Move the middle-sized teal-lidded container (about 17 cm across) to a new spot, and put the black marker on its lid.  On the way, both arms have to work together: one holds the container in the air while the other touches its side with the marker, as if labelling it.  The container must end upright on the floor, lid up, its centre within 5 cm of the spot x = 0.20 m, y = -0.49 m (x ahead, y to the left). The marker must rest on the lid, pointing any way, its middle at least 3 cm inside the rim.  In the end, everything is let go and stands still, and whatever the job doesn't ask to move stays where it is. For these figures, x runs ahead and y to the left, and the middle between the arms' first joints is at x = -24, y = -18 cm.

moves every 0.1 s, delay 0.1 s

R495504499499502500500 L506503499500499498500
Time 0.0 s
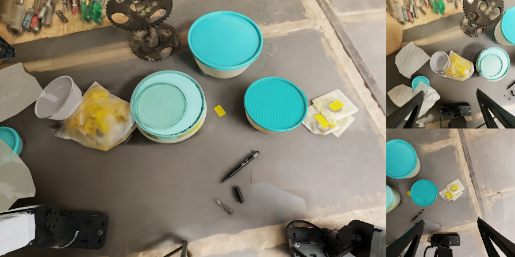C568 R591563297504590543600501490092 L414563305504590543600499493092

R491509497499503501500 L512505498501499496500
R481518494498508502492 L525509495502497492500
R474521491498511502492 L535508492504495489500
R476517491499512501500 L534505491504495489500
R478518491499515501492 L534506491504493487491
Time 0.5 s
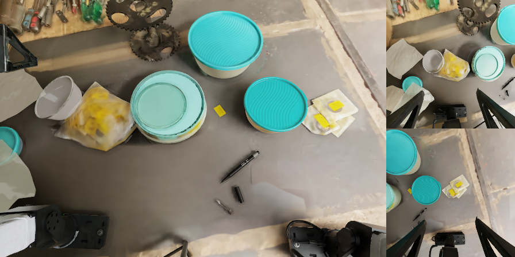C568 R584570295503592539599502488084 L421568304509590543600494494092

R477522491498517502492 L537509492504492486491
R473525489498519502500 L541512490503492484500
R483517492499517501500 L530507492502493487500
R483516493500517501492 L529507492502492487495
R480519493500517501492 L534509493502492486495
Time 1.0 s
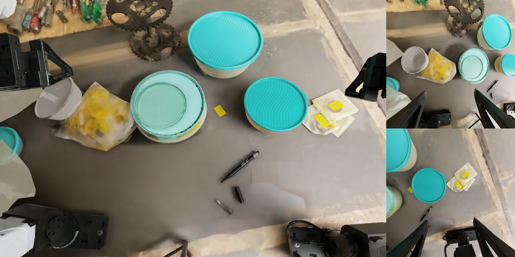C568 R573580291507595532597502474075 L435574301519586548598480498082

R474524491499518502500 L539512490502492485500
R483517493500516502500 L526508492501491489500
R483517494500517502491 L525508493501490489495
R478521494500517502491 L529509494502490488495
R472527492499518502500 L535512492502490486500
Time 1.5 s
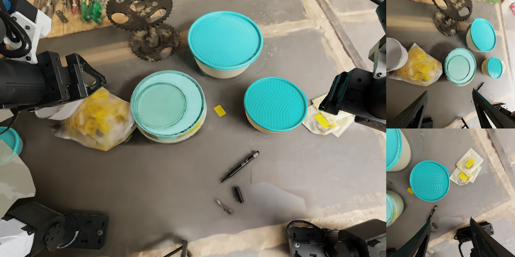C568 R563588287509596527592502461063 L450579299529581552594465502075

R481521495499516501500 L523508494501491489500
R482521495498516501492 L522508494501490489500
R478523495499517501492 L527508495503490488500
R472529492497517501500 L534512492502490487500
R481522494498515501500 L522509495501490490500
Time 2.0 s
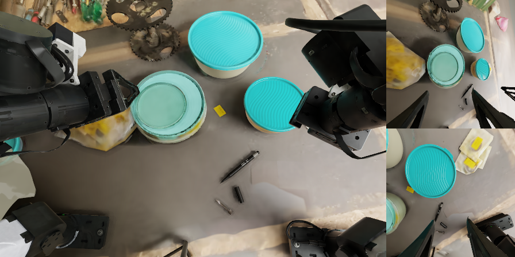C568 R552598284511597521585502448053 L464585296538574556587451505074

R481522494499515501493 L521509496501490490491
R477524494499516502493 L526510497502490488491
R473530491497516501500 L533514494502490487500
R481523492497514501500 L522512496500491491500
R481524492497514502495 L520512497500491492500
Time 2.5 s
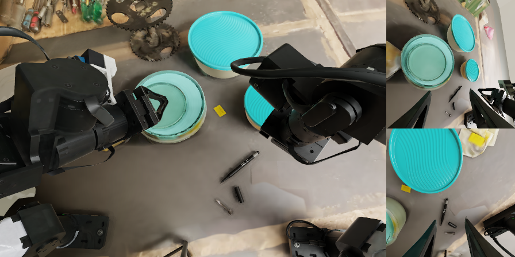C568 R542608281513598515577500436047 L478591293545566561578438509066

R479526493498513502495 L522509499502491491500
R477530491497512502500 L524511497501492491500
R484523491497510501500 L514509498501493494500
R488519492498509501500 L508504500501493495495
R490518494498508501500 L506501500501495496495
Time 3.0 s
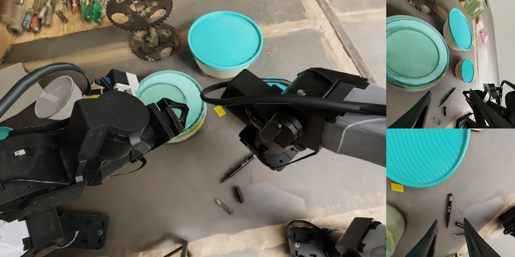C568 R535617279513599511568499427042 L487596292547560564571430514065

R491519493498506501500 L506501500501496497500
R493517493498505501500 L505501500501497497500
R494513494498504500500 L505500500502497497500
R495511495498504500500 L504500500502498498500
R494511495499503500500 L502500500
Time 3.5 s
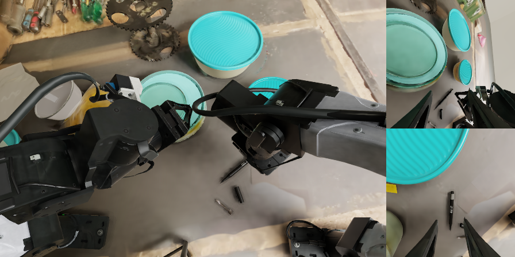C568 R532623278513599509564499423042 L490596292547558566567428515061

R494511495499503500500
R495512495498503500500 L501498500
R497510495 L502498500
R498507495 L502498500
R499505496
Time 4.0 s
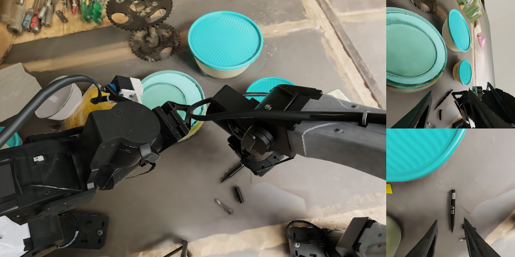C568 R530626278512599508561499421042 L490596292547557567567427515061

R499505496
R499504496
R499504496
R499503497
R500502499
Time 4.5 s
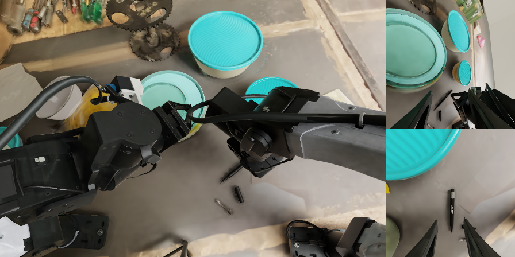C568 R530626277512599507561498421042 L490596292547557568567427515061

hold
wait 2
R500502500
R500504500
R501508499
R501512499
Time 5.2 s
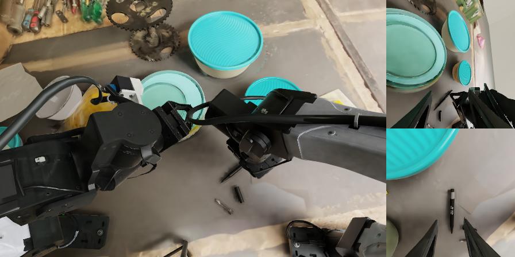C568 R530628277512599507561498421042 L490596292547557568567427515061

R502514499
R502514499
R502512499
R502508499
R502506500
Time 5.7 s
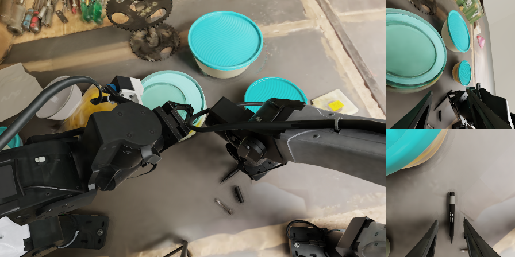C568 R530634276512599507561498421042 L490596292547557568567427515061

R501507500500501500500
R501508500
R502507500
R502505500
R501504501
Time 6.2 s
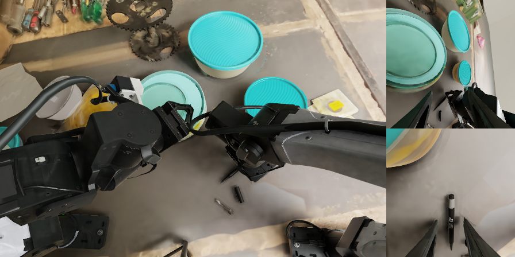C568 R530637276512599507560498420042 L490596292547557568567427515061

R501503501
R502501501
R502500500
hold
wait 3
R500499501500500500460
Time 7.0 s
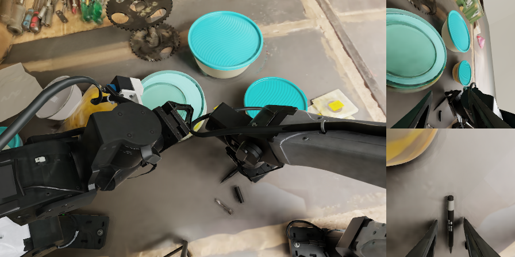C568 R531638276513599507560498420042 L490596292547557568567427515061

R500499501500500500460
R500499501501500500482
R499499501501500500489
R500499501500500500489
R500499501500500500489
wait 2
R499493501501501500490
R499487501
R499473502501504501490
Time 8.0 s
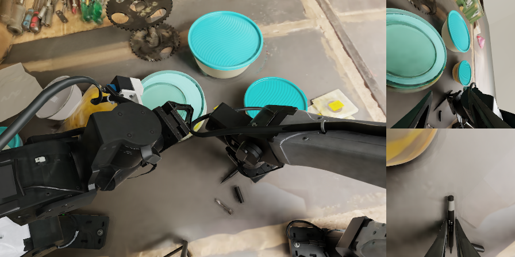C568 R531638275514599506560496420012 L490596292547557568567427515061

R495458506503506503490
R491461509505505505490
R493460510505507506490
R500459506502508504490
R500459506502509505490
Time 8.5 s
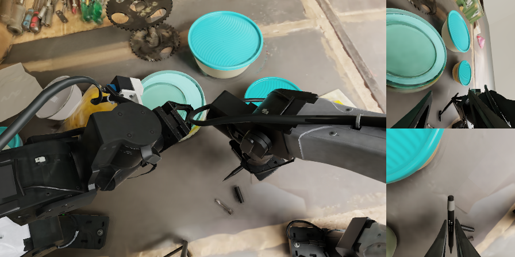C568 R532626275515599504556495417012 L490596292547557568567427515061

R508464511504513506490
R518470512503516506490
R530480514502519506490 L504502499500499498500
R533487515503520507490 L509504498500498497500
R528493511502516505490 L508505498500498497500
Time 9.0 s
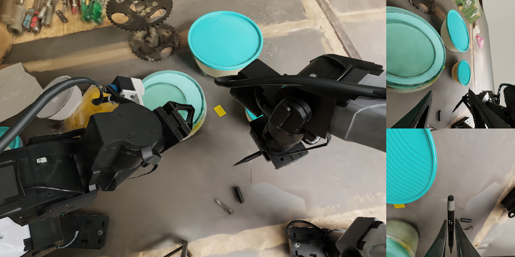C568 R540615279511599503539499408012 L491596292548556568566426514061

R530499507501515504490 L515509498501495494495
R534502506500516504490 L523512497502493490495
R531501506500514504490 L521514497501493492500
R529501506500512504490 L520517498501491491500
R528501506500512504490 L525514499502489488500
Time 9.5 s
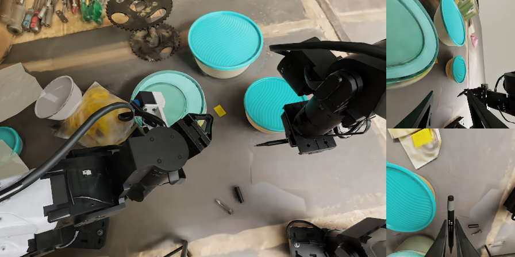C568 R554615284508600502514500401012 L502600289554548569556418513057

R531502506500512504490 L528517497502489488500
R531502507501512504490 L527520497501489488492
R531502507501512504490 L528517498502488486492
R531502507501512504490 L529515499502488486500
R532503507500513504490 L532513501502488485500
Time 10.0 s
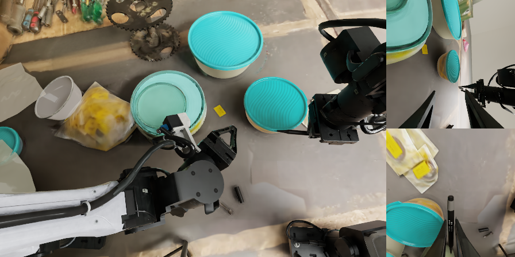C568 R567616288504600501492501400012 L516609286556536575539409514049

R533504508499513504490 L536508502503488483500
R530504509499512504490 L533507503503489484500
R531502513501512505490 L526510505502490487494
R531499516502512504490 L521510508502491488494
R529499516502511504490 L518509508502492489500
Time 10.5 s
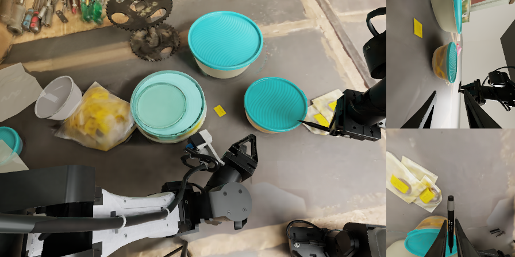C568 R581618291500600499469499405012 L530617285554522581520403514045

R518499512502506503490 L512505506501494493500
R515498511502505502490 L507502506501495496500
R514498511502505502490 L506497506501496495500
R516498511502506502490 L507497506501497495500
R514499510502505502490 L506499506500497497500
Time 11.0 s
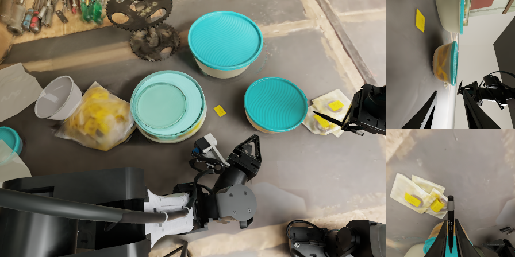C568 R589619294497600499458498409012 L533621286552518584513402513044

R512498509502504502490 L506499506500497497500
R510498509502503502490 L505497506500497497500
R509498509502503501490 L504498506501497497500
R509498509502503501490 L504496506501497497500
R510498509502504501490 L504496506501497498500
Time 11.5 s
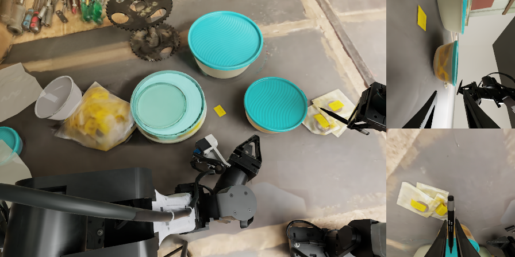C568 R593619295495600499453497412012 L533622287552517584512402513044

R509498508502503501490 L504495506501498498500
R506498507 L504495506501498498500
R504497507 L502497505
R503497507 L501498503
R503497506 L500499502
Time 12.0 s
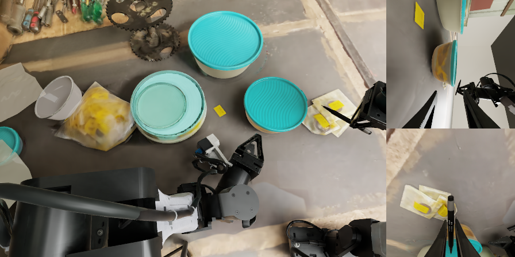C568 R595619296495600500450497413012 L534621287551516585510401512044

R502498504
R501499503
hold
hold
hold
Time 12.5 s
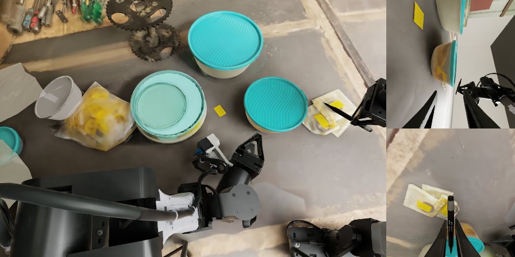C568 R595619297494600501450498413012 L534621287551515585510401512044

hold
L502500502
L503500504
L506500509
L509501513
L512503515
L513504514
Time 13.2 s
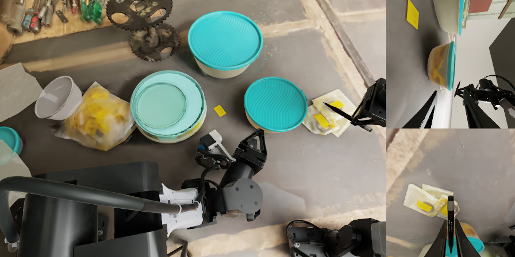C568 R595619297494600501450498413012 L536620291549514586508401512044

L512505511499503502500
L509504506499503502500
L508503504499503501500
L508503504499503501500
L508504505499503501500
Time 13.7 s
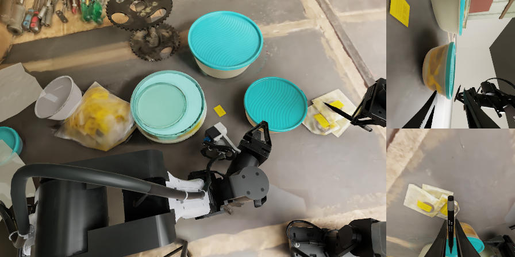C568 R595619297494600501450498413012 L539621296549514586508401512044

L508504505499502501500
L506504503499502502500
L506504502499503502500
L506503503
L505503503
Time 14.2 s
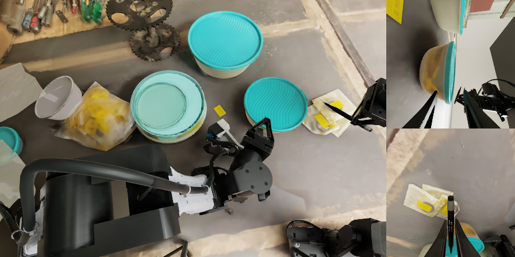C568 R595619297494600501450498413012 L541621298549515586509401512044

L504504501
L503503500
L503503501
L503503501
L503503501
L502503501
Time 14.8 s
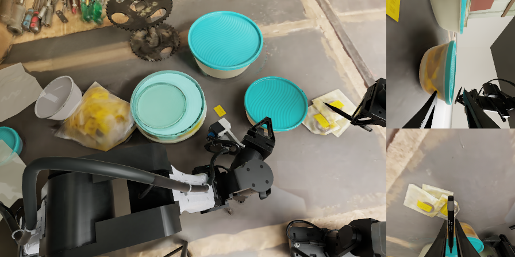C568 R595619297494600501450498413012 L542621298550515585509401512044

L501502500
hold
hold
hold
L500500500500500500490
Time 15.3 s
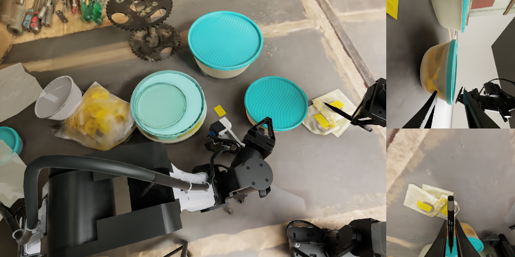C568 R595619297494600501450498413012 L542622298551516585510401513044

L500500500500499500490
L500498501500499499487
L501496501500499499491
L501496501500499498489
L501496502500499498493
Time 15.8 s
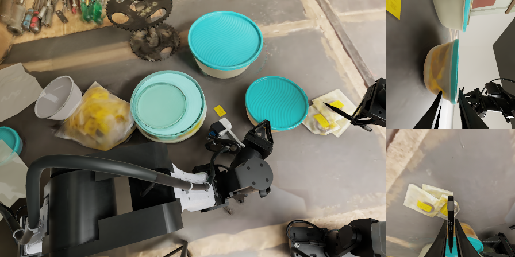C568 R595619297494600501450498413012 L542623298551517584511402513024

L500497502500499498492
L500497502500499499495
L500498502500499499493
L500498502500499499494
L500499503500499499494
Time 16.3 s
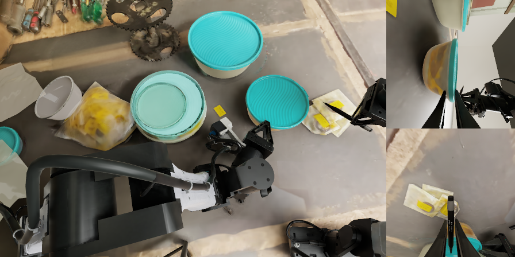C568 R595619297494600501450498413012 L543622298551517584511401513013

L500499503
L500500503500499500490
L500500502500500500490
L499497502500500500491
L499494502
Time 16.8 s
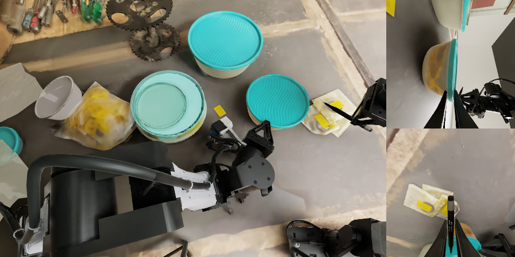C568 R595619297494600501450498413012 L543622299551516585510401513010

L500485502
L500477502
L502466504
L504457506
L509452510502501496491
L513448513502501494491
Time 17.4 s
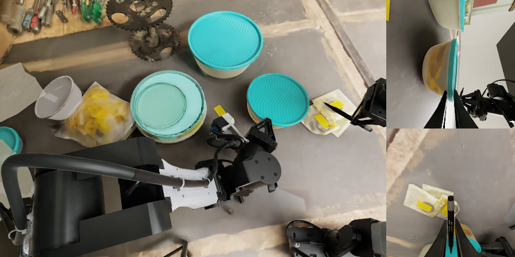C568 R595619297494600501450498413012 L543620300550521584516402515010

L515448511503502493491
L515448506503503491491
L512452501503503491491
L509457499503503492491
L507460498503502493491
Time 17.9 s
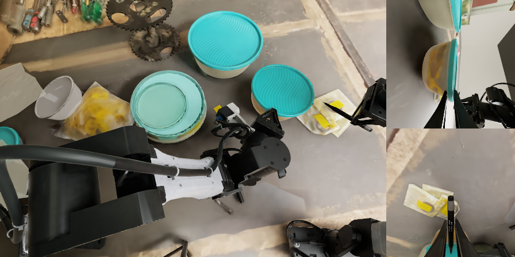C568 R595619297494600501450498413012 L546617304550522584516403516010

L506460499503501493491
L506460499503501493491
L506459499504501492491
L505463499503501493491
L504474498502501495491
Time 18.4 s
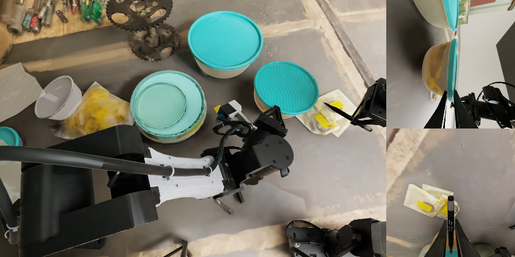C568 R595619297494600501450498413012 L547612304551520584514402515010

L502487498
L501500498
L500505498
L500505499
L500505499
L500505499
L499505500
L499505500
L499505500
L499505499
L499505499
L499504500
L499504500
L499504500
L499504500
L499504500
L499504500
R498499502 L499504500
R497498504 L499504500
R496498504 L499504500
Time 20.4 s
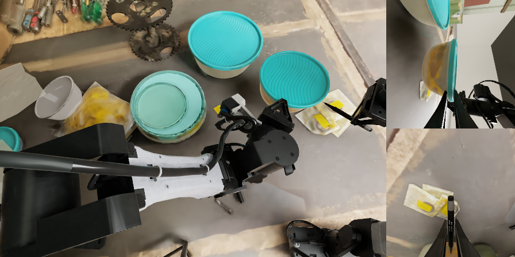C568 R596619298494600501450498413012 L548605305552516584510401513010

R495498505 L499504499
R494497506 L499504499
R493497506 L500503500
R491497505 L500502500
R490498504
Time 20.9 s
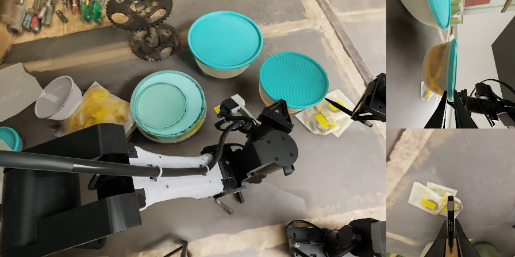C568 R596618300495600503449500414012 L548606305552517584510401513010

R491498504
R491499503
R491499502
R490500501
R490500502
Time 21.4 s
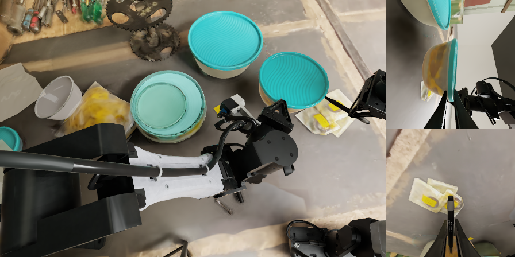C568 R594617302495600503449500414012 L548606305552517584510401513010

R490500502
R491500502
R490500502
R489500502
R489499503
